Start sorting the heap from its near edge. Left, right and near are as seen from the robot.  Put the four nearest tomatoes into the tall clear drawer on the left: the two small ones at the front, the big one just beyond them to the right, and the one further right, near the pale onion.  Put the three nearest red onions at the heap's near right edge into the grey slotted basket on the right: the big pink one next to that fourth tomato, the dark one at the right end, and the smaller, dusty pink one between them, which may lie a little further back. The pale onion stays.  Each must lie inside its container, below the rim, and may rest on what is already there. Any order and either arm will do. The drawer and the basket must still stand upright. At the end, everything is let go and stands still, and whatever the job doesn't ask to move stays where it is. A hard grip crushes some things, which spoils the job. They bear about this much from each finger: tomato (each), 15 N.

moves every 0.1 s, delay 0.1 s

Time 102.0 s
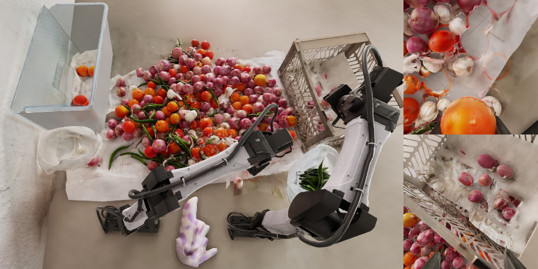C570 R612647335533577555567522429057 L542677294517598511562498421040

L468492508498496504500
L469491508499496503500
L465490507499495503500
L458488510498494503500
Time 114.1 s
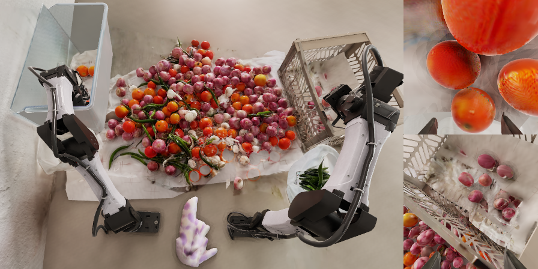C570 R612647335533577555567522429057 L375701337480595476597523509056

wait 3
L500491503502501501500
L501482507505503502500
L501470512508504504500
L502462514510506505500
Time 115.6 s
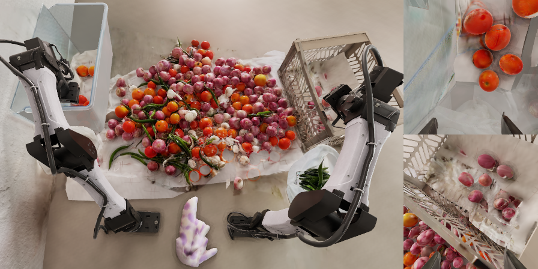C570 R612647335533577555567522429057 L376665345468594509594531511056

L514453499520494496500
L515456493520492493500
L517457485520491490500
L516460477520490487500
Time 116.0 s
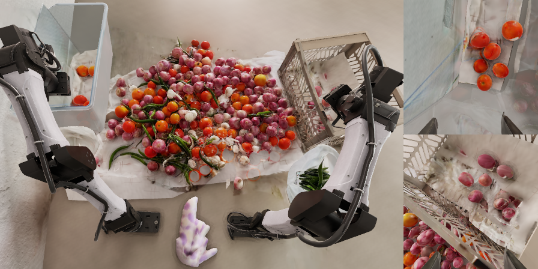C570 R612647335533577555567522429057 L381645343468590529594526522056

L515470475517491486500
L514479478514492486500
L510496490507495489500
L506510500501497491500
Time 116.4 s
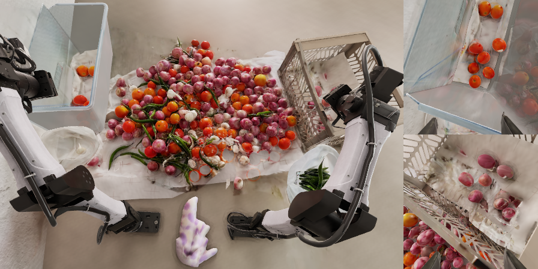C570 R612647335533577555567522429057 L384628333472584546593512535056

L502519505497499493500
L500521505496499494500
L499520506496499495500
L498520505496499496500
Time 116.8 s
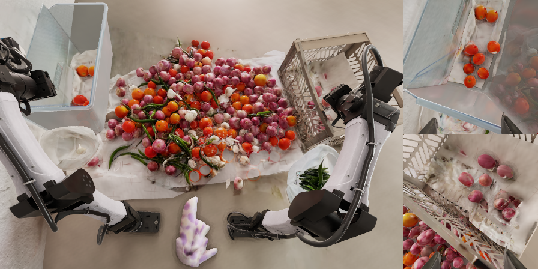C570 R612647335533577555567522429057 L386627332474584548593508536056

L497518505496499497500
L497515505497500498500
L497509505
L498505503
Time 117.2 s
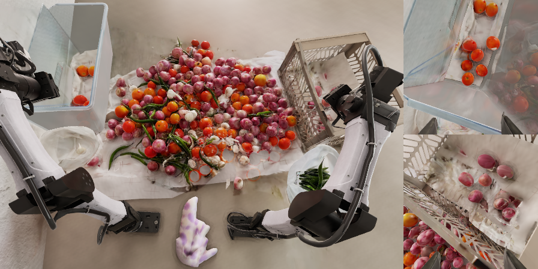C570 R612647335533577555567522429057 L385631333477586545593507536056

L499501501
hold
hold
hold
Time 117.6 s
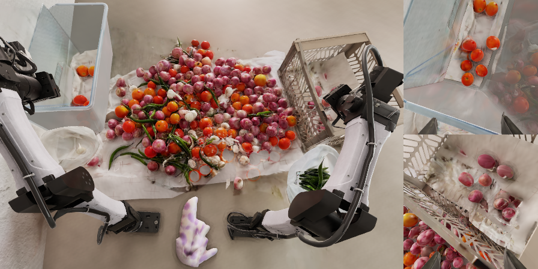C570 R612647335533577555567522429057 L385632333477586545593506536056

hold
hold
hold
hold
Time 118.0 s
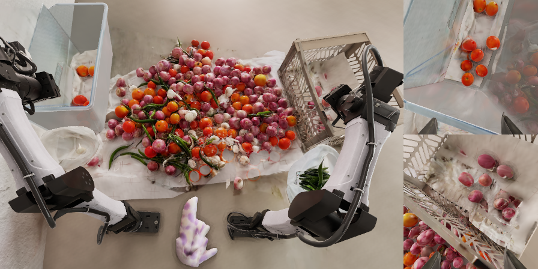C570 R612647335533577555567522429057 L385632333477586545593506536056

hold
hold
hold
hold
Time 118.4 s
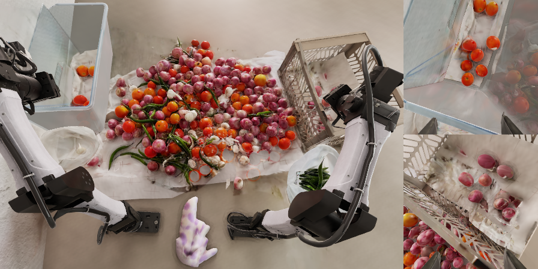C570 R612647335533577555567522429057 L385632333477586545593506536056

hold
hold
hold
hold
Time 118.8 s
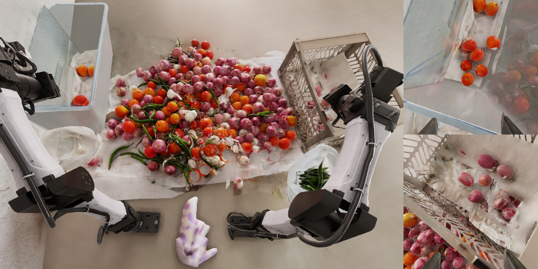C570 R612647335533577555567522429057 L385632333477586545593506536056

done
